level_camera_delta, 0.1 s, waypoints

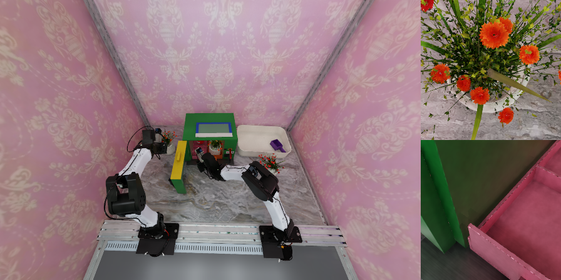R -74 831 501, -53 52 67, 78 0 62, 37. L -303 740 539, 2 77 64, 100 0 -2, 49. Camera 889, 0 78 63, 100 0 0

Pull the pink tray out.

R501500501500501500463 L500500500500500500501
